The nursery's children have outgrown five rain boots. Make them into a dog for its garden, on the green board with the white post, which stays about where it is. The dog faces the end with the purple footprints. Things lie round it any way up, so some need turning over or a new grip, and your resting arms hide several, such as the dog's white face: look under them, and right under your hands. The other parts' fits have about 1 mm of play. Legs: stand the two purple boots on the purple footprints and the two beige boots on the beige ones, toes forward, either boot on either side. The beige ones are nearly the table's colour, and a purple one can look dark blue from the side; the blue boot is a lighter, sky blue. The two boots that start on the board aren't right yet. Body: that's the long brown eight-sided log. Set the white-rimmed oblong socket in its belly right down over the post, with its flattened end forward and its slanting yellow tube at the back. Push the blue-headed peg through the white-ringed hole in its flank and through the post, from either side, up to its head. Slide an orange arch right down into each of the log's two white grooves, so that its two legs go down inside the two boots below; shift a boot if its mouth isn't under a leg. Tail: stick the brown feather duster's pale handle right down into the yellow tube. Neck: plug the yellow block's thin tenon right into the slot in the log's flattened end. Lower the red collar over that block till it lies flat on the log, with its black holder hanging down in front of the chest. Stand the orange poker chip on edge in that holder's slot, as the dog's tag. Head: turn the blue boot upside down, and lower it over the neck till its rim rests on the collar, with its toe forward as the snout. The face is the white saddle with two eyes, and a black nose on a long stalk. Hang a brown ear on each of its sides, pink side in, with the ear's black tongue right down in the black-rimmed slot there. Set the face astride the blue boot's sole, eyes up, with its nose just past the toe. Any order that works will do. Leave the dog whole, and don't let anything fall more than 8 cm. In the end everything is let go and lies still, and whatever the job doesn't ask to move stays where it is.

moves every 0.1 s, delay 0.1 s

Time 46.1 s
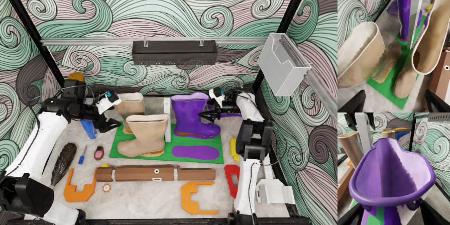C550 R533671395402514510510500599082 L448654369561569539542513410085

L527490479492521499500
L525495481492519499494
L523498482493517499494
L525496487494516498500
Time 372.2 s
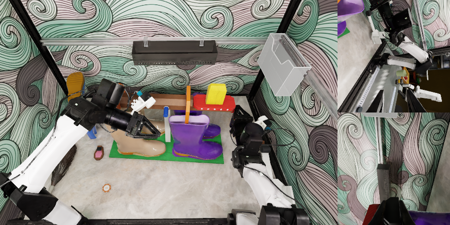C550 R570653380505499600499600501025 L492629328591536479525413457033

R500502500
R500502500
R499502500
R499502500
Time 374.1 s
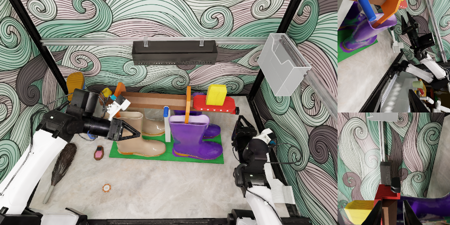C550 R569653364506499600499600501031 L472638335589545508543424451038

L465526520512488507507
L466527518511488506500
L466526518511488507500
L465525518512488507500
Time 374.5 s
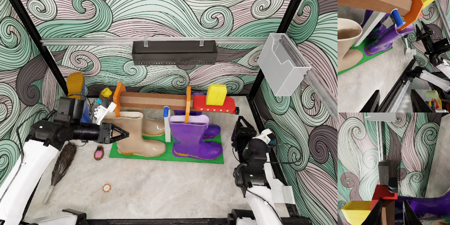C550 R569654364506500600499600500031 L461644339584549525554432450045

L467523518511489507500
L466524518512488507507
L465524519512488507507
L467523518511489507500
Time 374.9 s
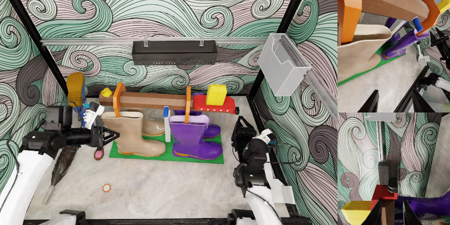C550 R569654364506500600499600500031 L450650344576550541565441452049

L466523519512488507500
L464523520513488508500
L466522518511488507500
L465520520512488507506
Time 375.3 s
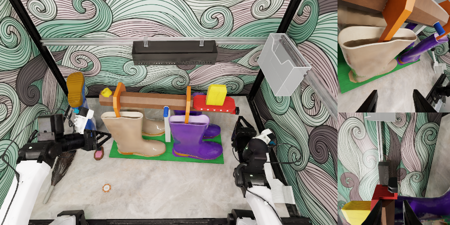C550 R569654364506500600499600500031 L439657348566549556575450456051

L465520521513488508506
L467520519512489507500
L466519521512488508500
L464518523513487508500
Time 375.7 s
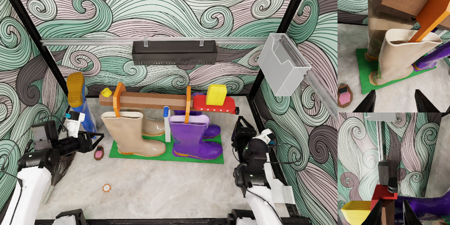C550 R569654364506500600499600500031 L428663352555547569583459461056

L467516521512488508500
L466516524513487508507
L466515527515486509507
L470513524513487508500
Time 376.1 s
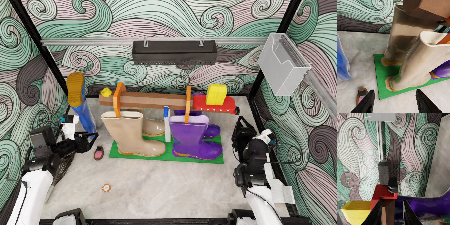C550 R569654364506500600499600500031 L419669358543542580590469468061

L470513528513485508500
L469512533515483508500
L468516535516481508506
L469515535516481507506
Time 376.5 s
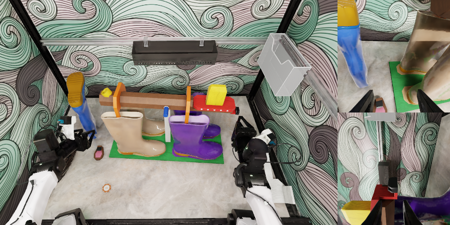C550 R569654364506500600499600500031 L410674365528536589595480478064

L471508534518480508506
L471503532520480508500
L472502528520479508505
L473500524520479508500
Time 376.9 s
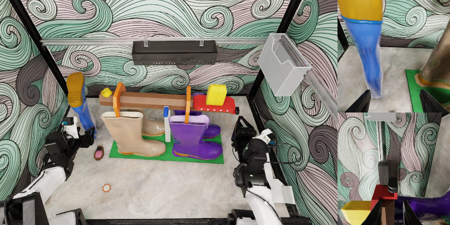C550 R569654364506500600499600500031 L403682375510527596599489492071

L479494516517483506500
L482492512516485505500
L484492509515486505500
L486500508512487504500
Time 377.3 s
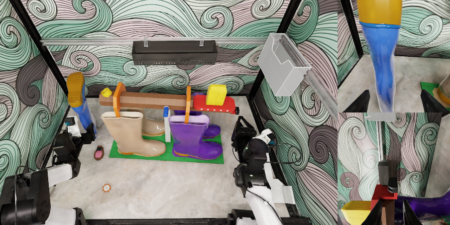C550 R569654364506500600499600500031 L398683382495515599600496506073

L488504505509489503500
L489502503509490503505
L491502502508490503505
L493504502507491503500
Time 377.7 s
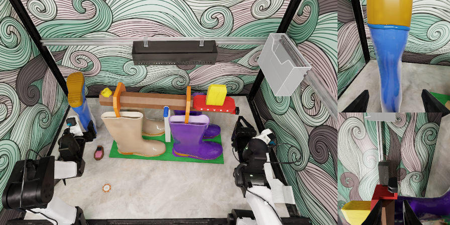C550 R569654364506500600499600500031 L396684385486506599599498514077

L493505502507491503500
L493503501506492503500
L494501499505494502500
L495497498504496502500
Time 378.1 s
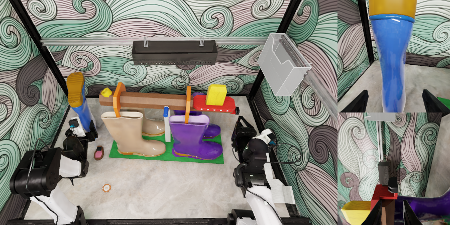C550 R569654364506500600499600500031 L395686386479502598598500521078

L496498498503497501500
L498502498
L498504498
L499505499
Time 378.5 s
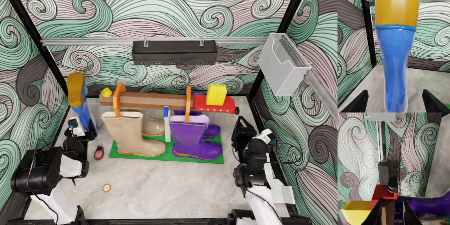C550 R569654364506500600499600500031 L394684386477498597597500523078

L500505499
L500504498
L501503498
L500503498
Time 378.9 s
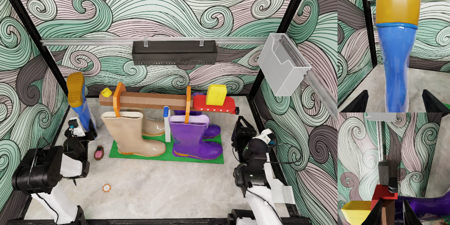C550 R569654364506500600499600500031 L394685386476498597597500524078

L500503499
hold
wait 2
L498507508
L496513517
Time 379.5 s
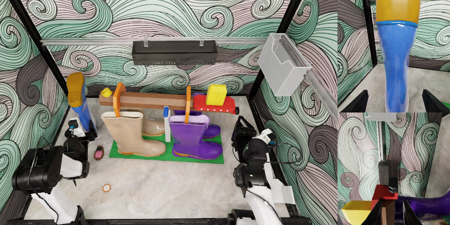C550 R569654364506500600499600500031 L394685386476498597597500524078

L495515522
L496506523
L496498519505500501500
L496495517505500501500
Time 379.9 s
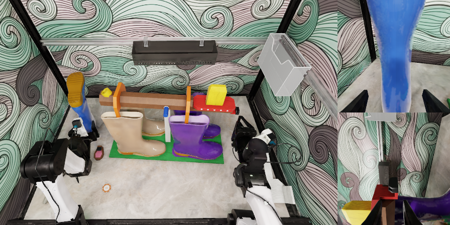C550 R569654364506500600499600500031 L393693391476502597597501524078

L496495513504500501495
L496493509503500500495
L497493507503500500492
L497494507503500500494
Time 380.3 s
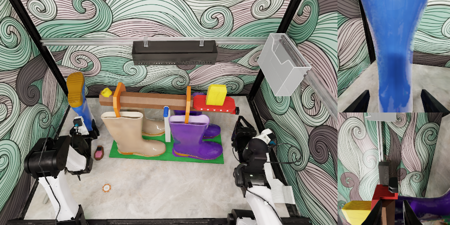C550 R569654364506500600499600500031 L393694393476501597597501524073

L497494506503500500488
L497494505502500500490
L497493505503500500495
L497493505
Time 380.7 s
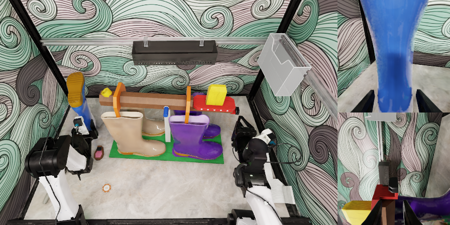C550 R569654364506500600499600500031 L393694394476501597597501524060

L497493505
L497494503
L499497502501500500481
L500499501500501500481
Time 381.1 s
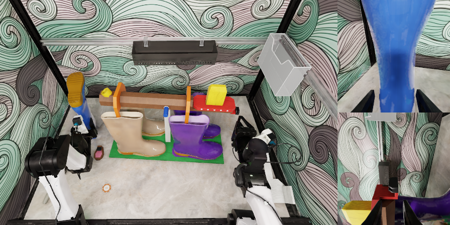C550 R569654364506500600499600500031 L392693395476498597597500524055

L500500501500500500490
L499500500500500500491
L499500500500500500491
L499500500500500500491
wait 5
L499487500
L499475500
L499463500
L500453499
